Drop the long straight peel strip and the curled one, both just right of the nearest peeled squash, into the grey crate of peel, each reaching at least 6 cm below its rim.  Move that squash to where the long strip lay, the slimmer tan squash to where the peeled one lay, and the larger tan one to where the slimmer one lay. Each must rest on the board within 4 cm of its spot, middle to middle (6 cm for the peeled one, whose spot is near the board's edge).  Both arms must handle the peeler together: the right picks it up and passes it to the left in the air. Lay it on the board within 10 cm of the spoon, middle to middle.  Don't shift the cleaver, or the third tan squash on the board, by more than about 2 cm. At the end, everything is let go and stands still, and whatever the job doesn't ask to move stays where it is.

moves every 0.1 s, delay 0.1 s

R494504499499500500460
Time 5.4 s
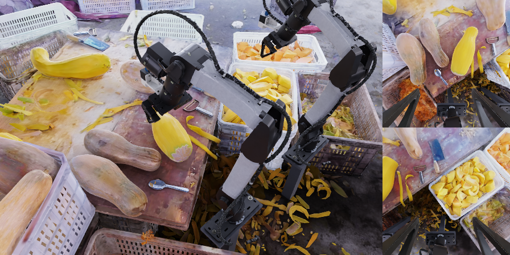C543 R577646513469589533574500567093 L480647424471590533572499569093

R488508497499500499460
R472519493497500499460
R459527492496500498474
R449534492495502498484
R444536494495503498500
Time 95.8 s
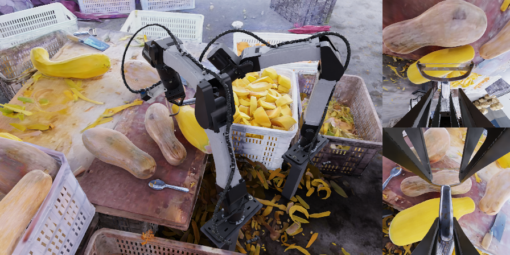C543 R506674473431572501477477595024 L492669468520594528476477594046

L508507504500502493500
L511510505500502491500
L512512506500503490500
L511515505499503490500
L511519505497503491500
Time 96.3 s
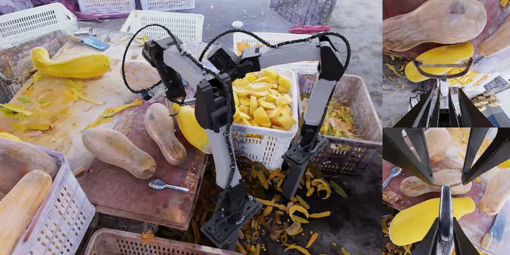C543 R506674473431572501477477595024 L493668469523592530476476594046

L510522504496502491500
L510524504494502491500
L509526504494502491500
L508526505494501492500
L508523503495501493500
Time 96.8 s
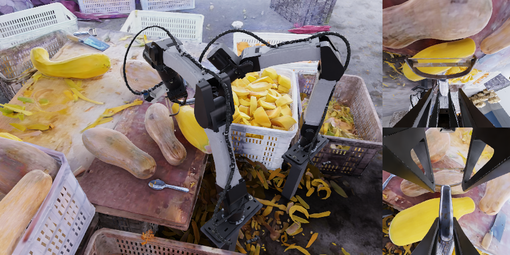C543 R506674473431572501477477595024 L495670470527592529476477594046

L507520502495501494500
L505519502496501494500
L505517502496500494500
L504517502496500494460
L504517501496500494460
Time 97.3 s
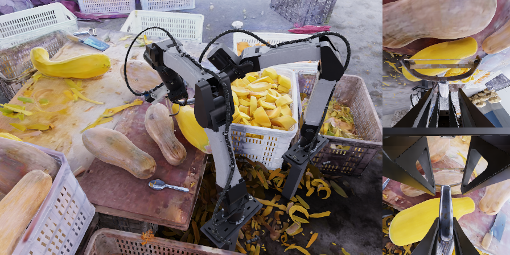C543 R506674473431572501477477595024 L496671470529591529477478595036

L504516501496500495475
L503511501497500497500
R499495499 L501506501
R498493499 L500504501
R497492499 L500503501
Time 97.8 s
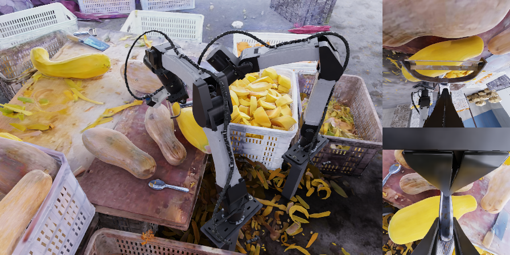C543 R507677473433574501477478595024 L497675470533591526476482595000

R497492499 L499502501
R497492499 L499502501
R497492499 L499502501
R497492499
R497492499
R497492499
R497492499
R497492499
R497492499 L499501500500500500538
R497492499 L499501500500500500538
R496492500 L500501498499500500525
R497493502 L501501495
R497493502 L501501495
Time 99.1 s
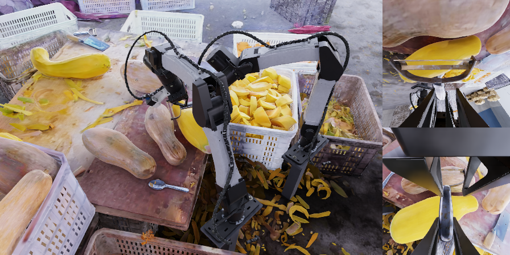C543 R507677472433575500476479595024 L497675472533590528476480595037

R497493502 L502501495
R497493502 L502503496
R497493502 L502504496
R497493502 L502507497
R497493502 L502508497
R499497502 L501504500
R506514502499501493490 L497498502
R509520502499501491490 L494495502502499502500
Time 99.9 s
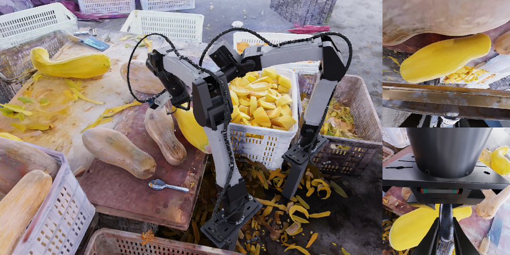C543 R504670472426567500478475594024 L499678471535591523477484596037

R509520501499501490490 L494495502503499502500
R509520500499501490490 L494495502503499502500
R509520500499501491490 L493495502503499502500
R509520501499501492490 L494495502503499503500
R508519501499501493490 L494495502502499502500
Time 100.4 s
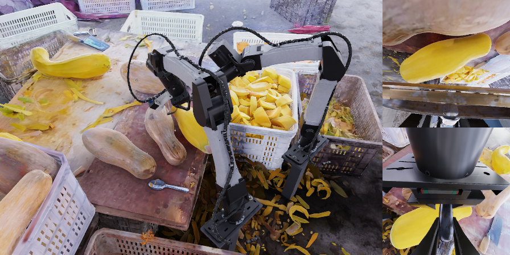C543 R504670472427568500477475594024 L499678471535591523477484596037

R506516500499501494490 L496495502
R504513500499500495490 L499495501
R503509500499500497490 L501496502
R501505500 L503496501
L503496501
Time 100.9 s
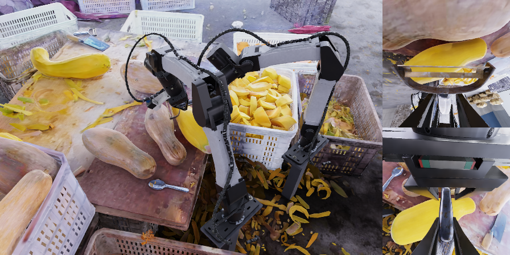C543 R506674472431573500476478595024 L497678471532591524476483596037

L504497501
L504498500
L504499500
L503499500
L503499500
L502499500
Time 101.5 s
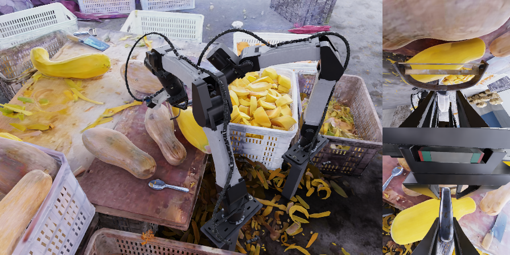C543 R506674472432573500476478595024 L497678471532591525476482596037

hold
hold
hold
hold
L501501500
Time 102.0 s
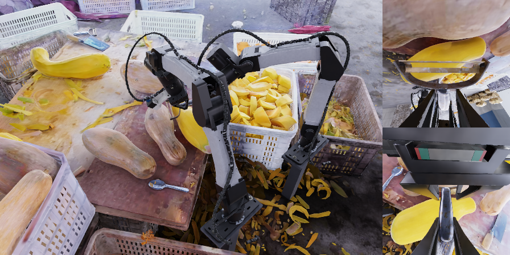C543 R506674472432573500476478595024 L497677471533591525476483595037

L502502499
L504503499
L505504499
L505504499
L503500500
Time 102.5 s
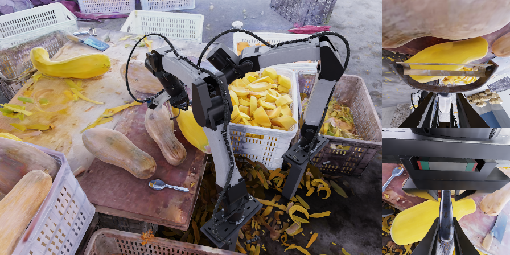C543 R506674472431573500476478595024 L498679471534591524476484596037

L502498500
L502497500
L502497499502500502495
L502497499502500501495
L501496499502500501494
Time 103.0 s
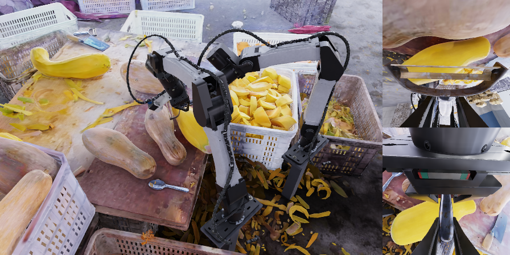C543 R506674472431573500476478595024 L498680471534591524476484596035

L499497500501500501494
L499500500500500500494
L500501500500500500494
L500501500500500500494
L500501500500500500494
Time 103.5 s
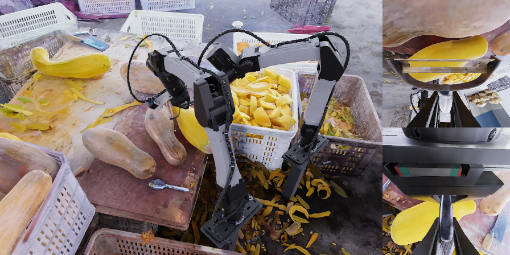C543 R506674472431573500476478595024 L498678471533591525476482595025

L500501500500500500494
L500500500500500500495
L500501500500500500495
L499500500500500500507
hold
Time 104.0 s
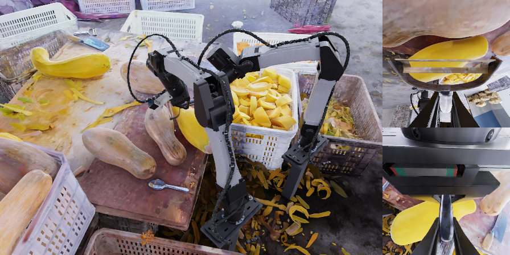C543 R506674472431573500476478595024 L498678471533591525476482595023

hold
hold
R500500499500500500521 L500500500500500500505
R500499499500500500521
R501500499500500500515
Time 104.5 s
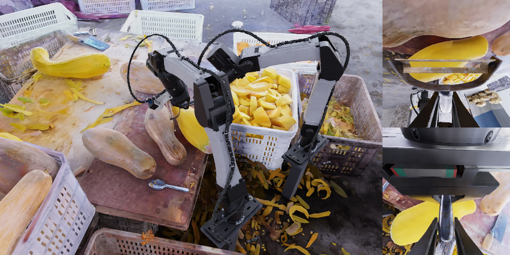C543 R506674472431573500476478595029 L498679471533591525476482595023

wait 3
R504497500
R508494500
R517485500 L497501493499501501500
R525476499 L495501486499502502500
R534466500 L490503467497505504500
R538461500 L483502450496508506500
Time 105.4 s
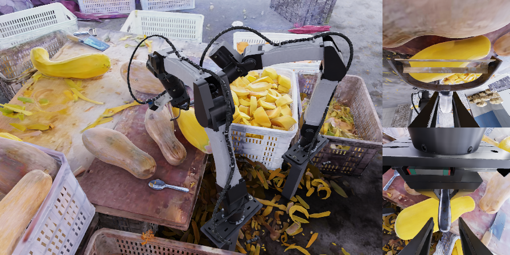C543 R509671472431572500477478595044 L499680469534591524477484596023

R539461500 L476501437495510508500
R538461499 L476502431494512509500
R532466499 L478504428493514509500
R527473499 L480506427492516509500
R519483498 L479506427492516509500
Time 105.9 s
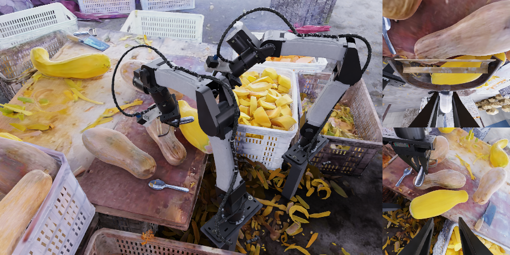C543 R521658473430572500478478595044 L489681446527595517485487598023

R512490498 L479506427492517509500
R507492499 L479507427492517508500
R505490500 L480507428491517508500
R504489500 L482513434491517507500
R503490500 L484518440492516506500
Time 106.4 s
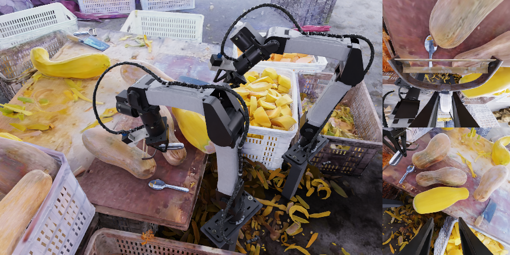C543 R524657472432574499477479595044 L480683418520598507497493600023

R502493500 L485527450494514505500
R501496500 L484534458495513504500
L485543469496511503500
L485548476497509503500
L486551483498506502500
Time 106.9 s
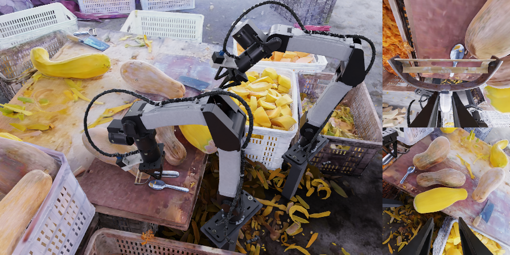C543 R525654472431573500476478595044 L477695401518598500508498600023

L486552487498505501500
L487546491498504501500
L489540493498503501500
L491532495
L493529495
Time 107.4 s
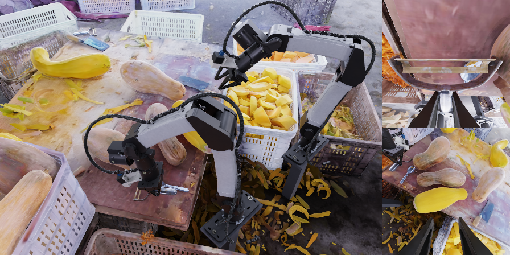C543 R525654472431573500476478595044 L475712397517598499512499599023

L496524495
L497520495
L499515495
L500511495
L502509494498501498500
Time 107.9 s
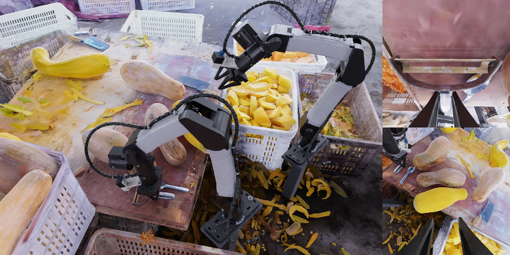C543 R525654472431573500476478595044 L473718398515599500512499599023

L503508494498501497500
L503508494498501497500
L503507494498501497500
L503506495498501497500
L503504496
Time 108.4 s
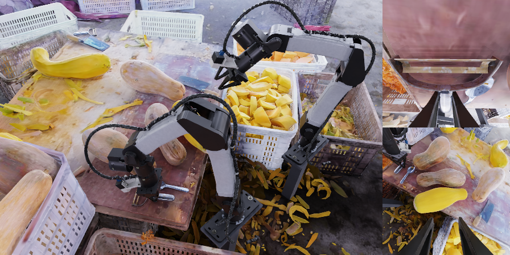C543 R525654472431573500476478595044 L473719397516599499512499599023

L502502498
hold
hold
hold
L501500500500500500520
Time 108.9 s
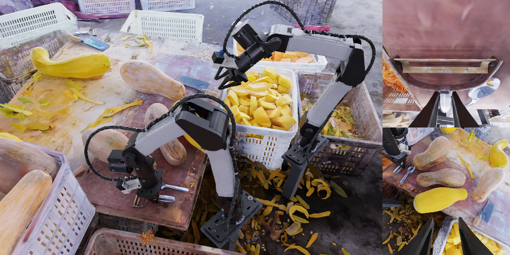C543 R525654472431573500476478595044 L473720396517599498513500599023

L501500500500500500520
L501500500500500500513
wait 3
L499493500
L499487500
L499471500
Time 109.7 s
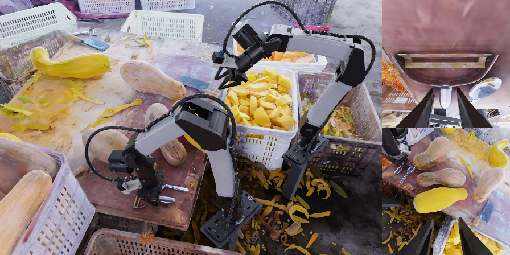C543 R525654472431573500476478595044 L474720396518598498513500599042

L496455501500500503500
L494436501501500507500
L497425501501500509500
L501421500501500508500
L505421499501500507500
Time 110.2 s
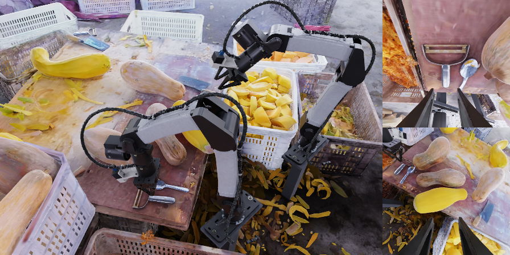C543 R525654472431572500476478595044 L472705396513599498513500599042

L507435499500500504500
L510448499500500503500
L510468499
L508482499
L505489500
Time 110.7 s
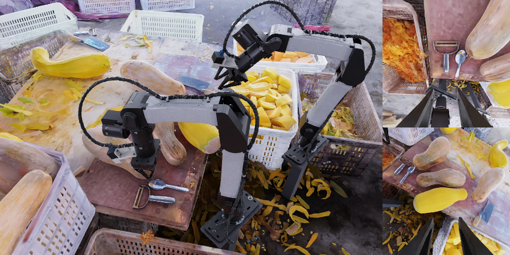C543 R525654472431572500476478595044 L472683396507600499513500599042

L501490501
L499490502500500503500
L498490502501500504500
L498491502501499504500
L498493501501499503500
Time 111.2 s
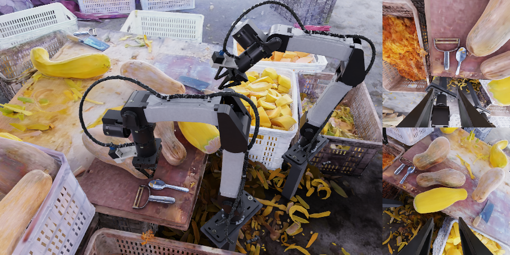C543 R525654472431572500476478595044 L473682396507600499513500599042

L499496501
L499499501
hold
hold
hold
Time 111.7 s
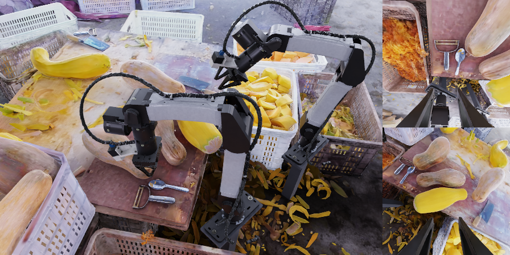C543 R525654472431573500476478595044 L473680396505600499513500599042

hold
hold
hold
hold
hold
